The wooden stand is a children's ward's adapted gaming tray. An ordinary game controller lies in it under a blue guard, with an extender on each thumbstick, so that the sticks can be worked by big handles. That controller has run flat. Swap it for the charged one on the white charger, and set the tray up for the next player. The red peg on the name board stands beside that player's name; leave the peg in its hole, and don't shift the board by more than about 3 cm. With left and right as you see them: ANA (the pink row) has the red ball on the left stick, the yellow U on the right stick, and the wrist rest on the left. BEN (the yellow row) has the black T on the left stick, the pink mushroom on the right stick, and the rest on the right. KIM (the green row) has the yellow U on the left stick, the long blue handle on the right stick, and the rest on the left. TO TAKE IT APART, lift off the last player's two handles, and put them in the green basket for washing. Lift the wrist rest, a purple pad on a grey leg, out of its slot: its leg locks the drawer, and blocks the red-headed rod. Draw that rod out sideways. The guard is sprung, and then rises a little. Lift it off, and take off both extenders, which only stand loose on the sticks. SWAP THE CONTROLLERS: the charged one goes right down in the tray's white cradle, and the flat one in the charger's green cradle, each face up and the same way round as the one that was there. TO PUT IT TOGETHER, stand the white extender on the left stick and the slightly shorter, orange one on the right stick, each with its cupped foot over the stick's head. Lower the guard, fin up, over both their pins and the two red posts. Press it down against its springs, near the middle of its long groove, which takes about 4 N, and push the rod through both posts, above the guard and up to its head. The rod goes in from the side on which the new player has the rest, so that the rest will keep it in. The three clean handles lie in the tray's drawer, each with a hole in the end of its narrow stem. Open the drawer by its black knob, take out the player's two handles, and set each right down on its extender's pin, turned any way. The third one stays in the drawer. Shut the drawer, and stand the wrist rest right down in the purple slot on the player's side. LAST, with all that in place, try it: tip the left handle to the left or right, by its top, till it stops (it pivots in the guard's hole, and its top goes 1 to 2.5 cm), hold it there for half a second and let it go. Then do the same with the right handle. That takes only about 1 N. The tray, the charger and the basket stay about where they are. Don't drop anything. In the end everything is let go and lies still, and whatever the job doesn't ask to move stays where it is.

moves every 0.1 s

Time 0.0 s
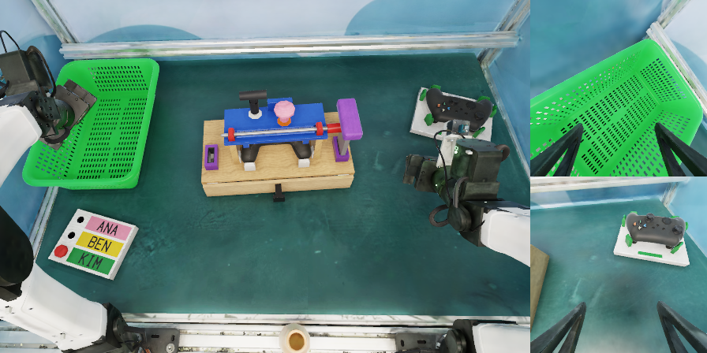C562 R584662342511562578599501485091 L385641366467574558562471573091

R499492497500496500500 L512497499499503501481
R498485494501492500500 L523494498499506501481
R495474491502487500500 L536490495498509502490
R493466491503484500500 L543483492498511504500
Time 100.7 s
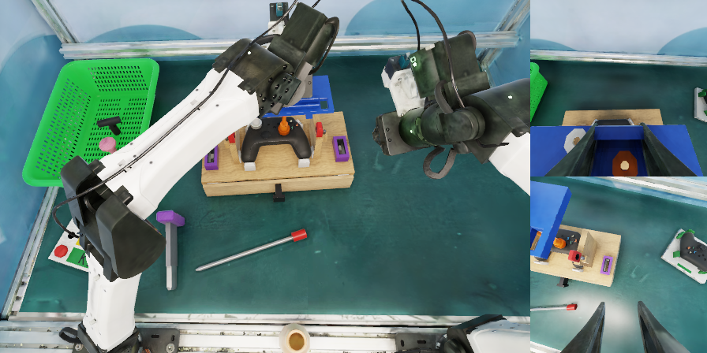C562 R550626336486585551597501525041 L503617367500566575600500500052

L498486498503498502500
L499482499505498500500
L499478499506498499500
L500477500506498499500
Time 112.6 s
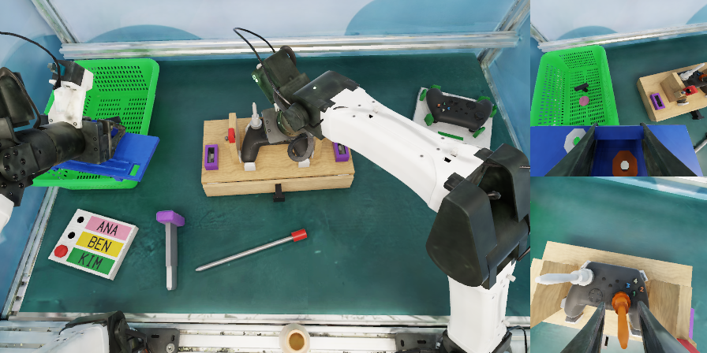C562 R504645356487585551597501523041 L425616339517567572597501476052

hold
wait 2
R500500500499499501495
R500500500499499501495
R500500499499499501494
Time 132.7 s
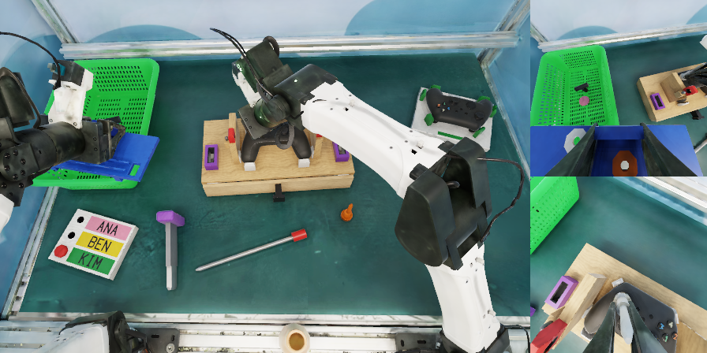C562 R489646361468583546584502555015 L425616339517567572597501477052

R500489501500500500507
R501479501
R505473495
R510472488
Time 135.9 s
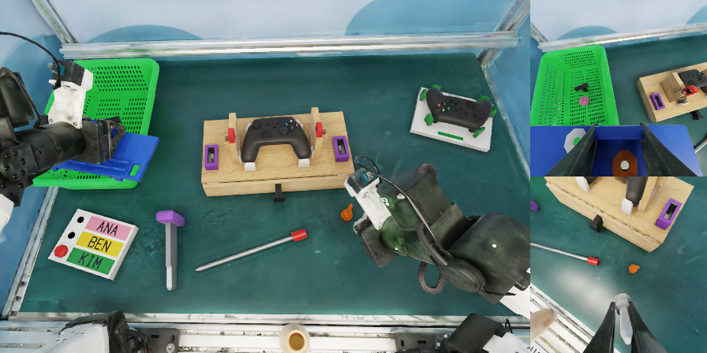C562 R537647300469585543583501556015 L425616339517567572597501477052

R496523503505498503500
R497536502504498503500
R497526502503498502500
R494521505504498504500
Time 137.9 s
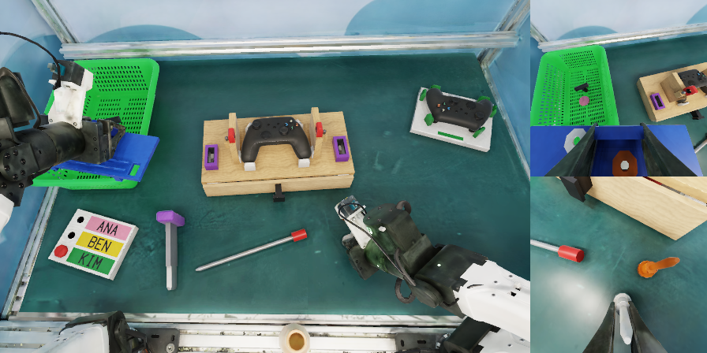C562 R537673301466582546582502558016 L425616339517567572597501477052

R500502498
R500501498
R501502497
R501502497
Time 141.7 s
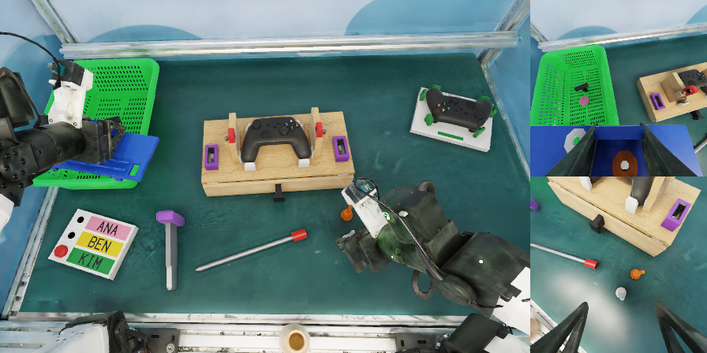C562 R536651302464580548580499561088 L425616339517567572597501477052

R482452528500482486506
R479457532500480484500
R480466528500480485500
R482468526501480488500
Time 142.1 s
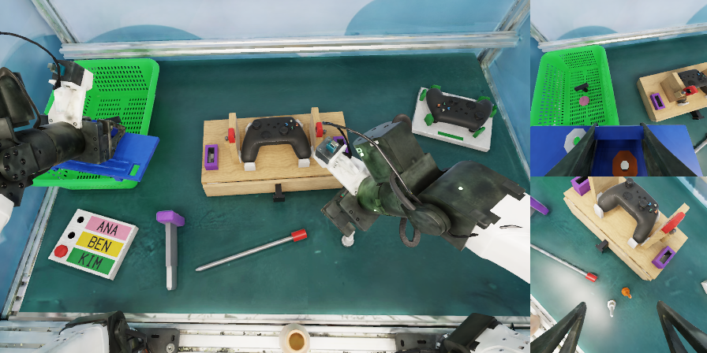C562 R528638315468585542567489573090 L425616339517567572597501477052

R485476523501483489500
R484487525500483490500
R481493528500483490500
R480495531500484491500
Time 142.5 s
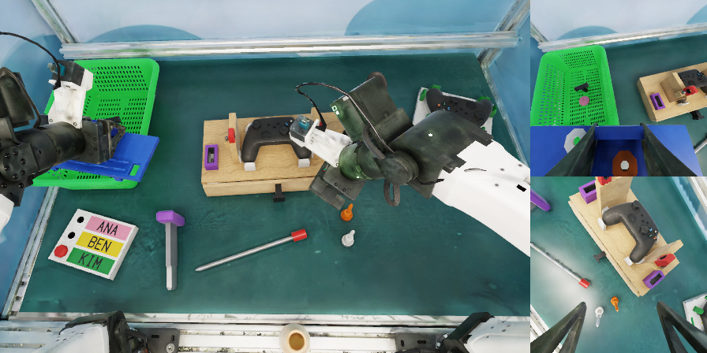C562 R522634325470588538553482583090 L425616339517567572597501477052

R478496532501484492500
R478495532501484492500
R478496532501484493500
R478500533501483493500
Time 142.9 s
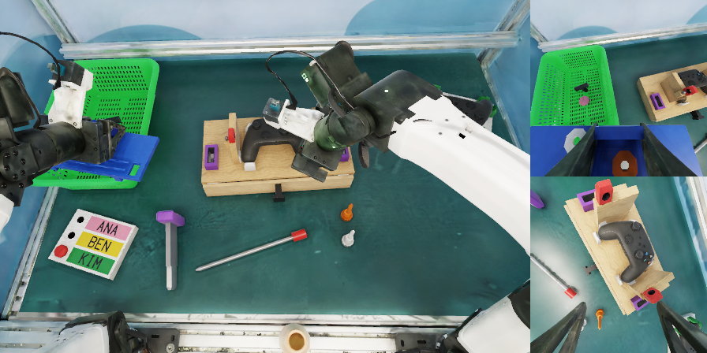C562 R514634337471589535538477590090 L425616339517567572597501477052

R479506531500483492500
R481509529500483492500
R482512526499484493500
R486512522499486494500
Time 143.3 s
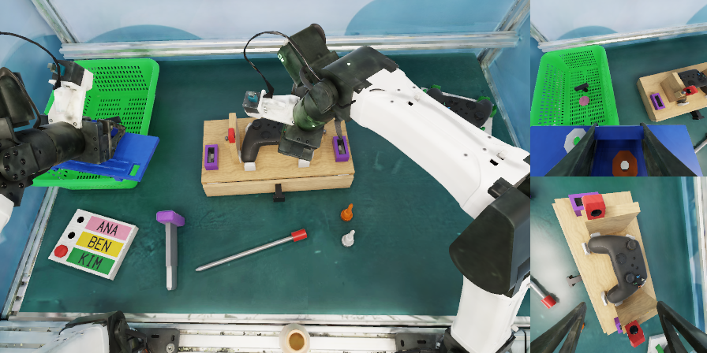C562 R507638349472591532522474594090 L425616339517567572597501477052

R489510518499488495500
R491508514499489495500
R493506510498491496500
R495505507498493497500
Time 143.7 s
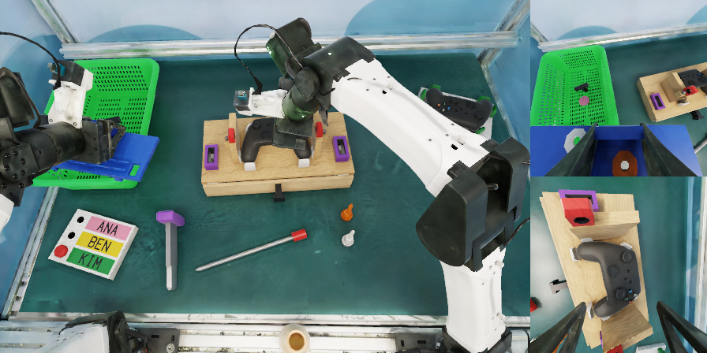C562 R503641355473591530512472595090 L425616339517567572597501477052

R497505504498494498500
R498505504497495498500
R498504505498496498500
R497504505498496498500
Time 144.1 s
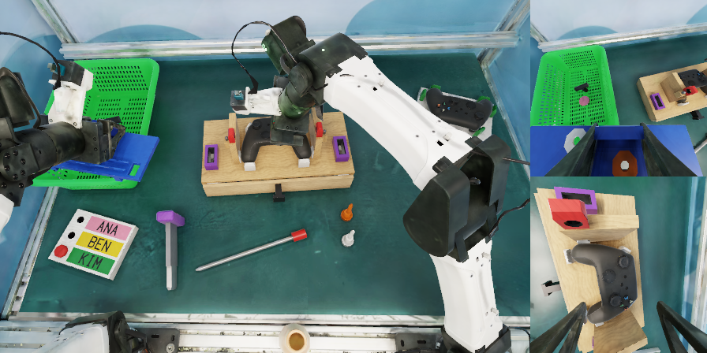C562 R502642357473592529507472596090 L425616339517567572597501477052

R498505503497496498500
R499504502497497498500
R500503500497498499500
R502502498497499499500
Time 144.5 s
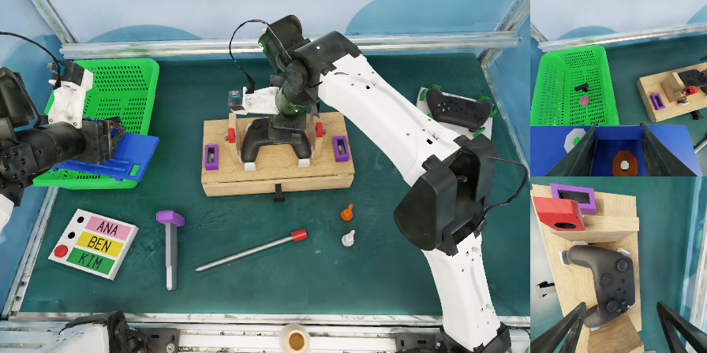C562 R501643359474592528504472596090 L425616339517567572597501477052

R502501497
R502501498
R502501498
R502501498
R502501498
R502501498
R502501498
R502501498
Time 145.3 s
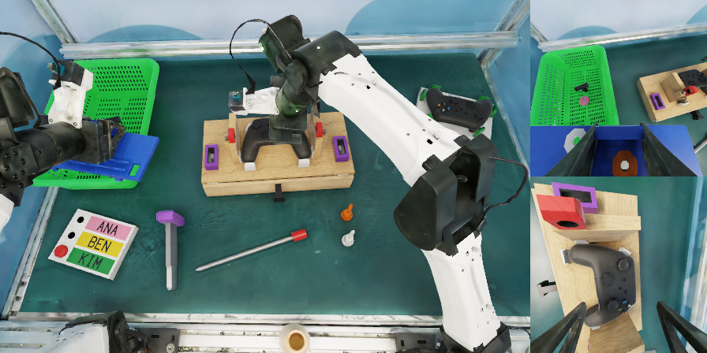C562 R501643358474593527504473596090 L425616339517567572597501477052

R502501499
hold
hold
hold
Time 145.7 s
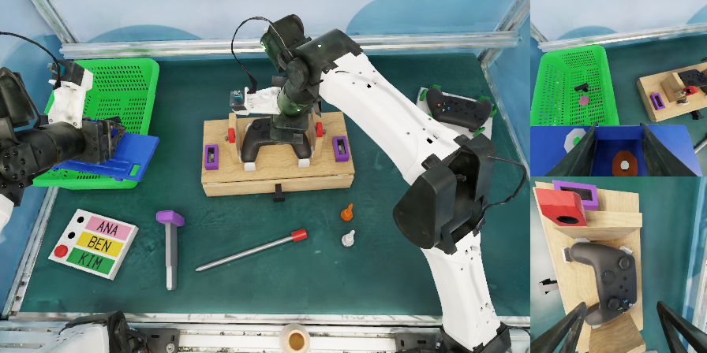C562 R502644358474593526504474597090 L425616339517567572597501477052

hold
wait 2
R498507502
R498514504
R496522505
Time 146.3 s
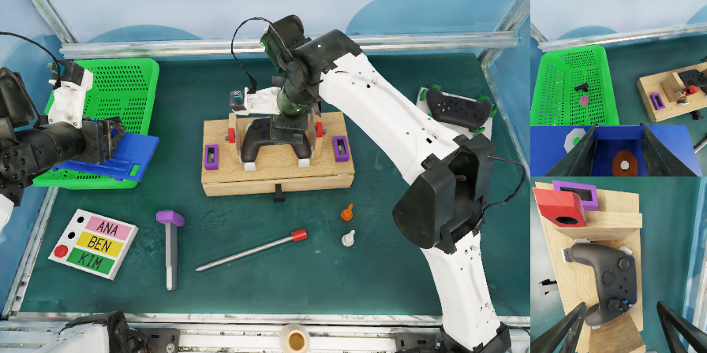C562 R501644359474593526504474597090 L425616339517567572597501477052

R495528505
R495527505
R494523505
R494518504
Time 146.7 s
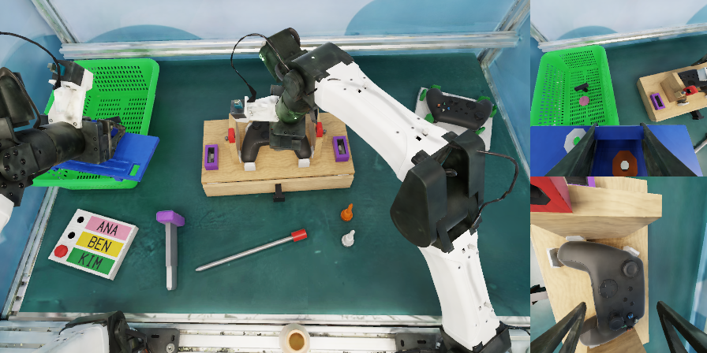C562 R501651359474593525503475597090 L425616339517567572597501477052

R494515503
R495514502
R496514502
R496515501
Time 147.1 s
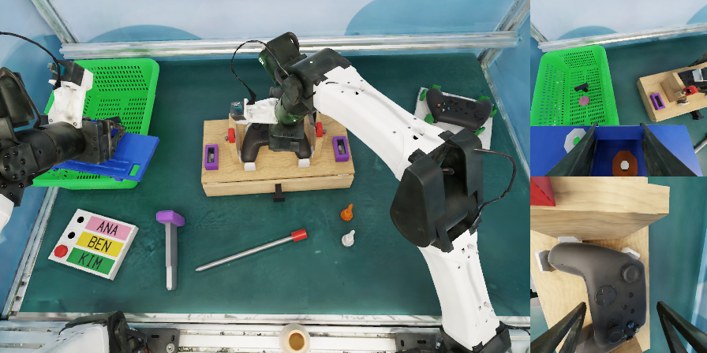C562 R500653360474593526504474597090 L425616339517567572597501477052

R496516501
R497516501
R498513501
R498510500
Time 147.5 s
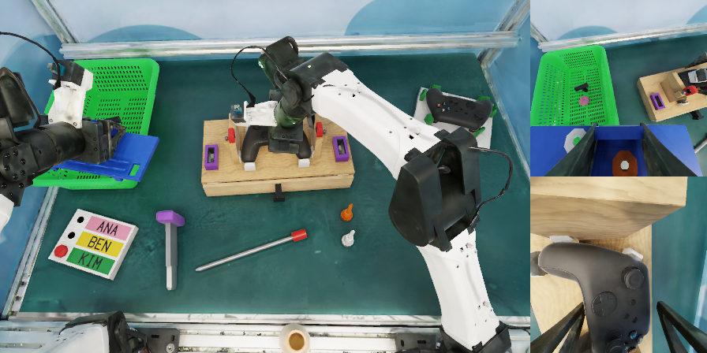C562 R500656361474593526504474597090 L425616339517567572597501477052

R497508499
R498508499
R498508499
R499508498
R499508498
R499508498
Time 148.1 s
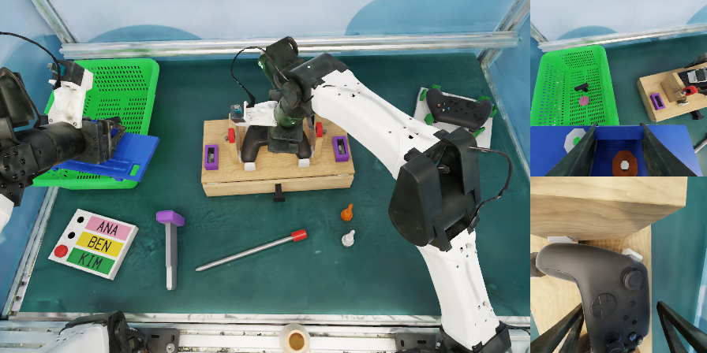C562 R500656361474593526504474597090 L425616339517567572597501477052

R498507498
R498507498
R499507499
R499507499
R499507499
R498507498
R498507498
R499506499
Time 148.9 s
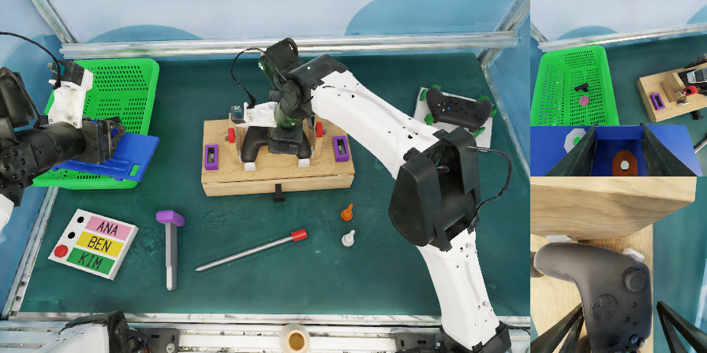C562 R500657361474593526504474597090 L425616339517567572597501477052

R499504500
R500504499
R499504499
R499504499
R499504499
R499504499
R499504499
R500504499
R500504499
R500503500
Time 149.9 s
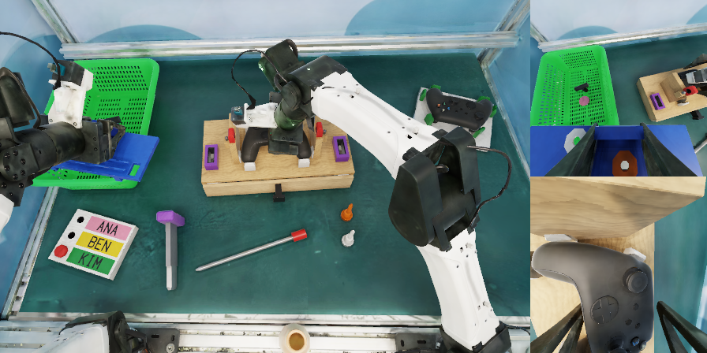C562 R500657361474593526504474597090 L425616339517567572597501477052

hold
hold
R499502500501500500492
R499501500501500500492
R500502500500500500484
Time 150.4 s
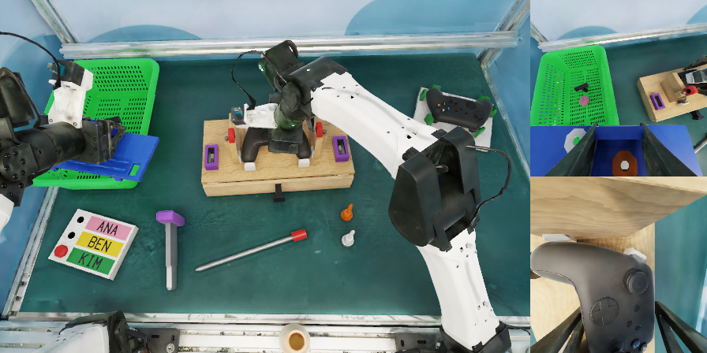C562 R500658361474593526504474597080 L425616339517567572597501477052

R500500500500500500484
R500500500501500500484
R500500499500500500484
R500500499500500500492
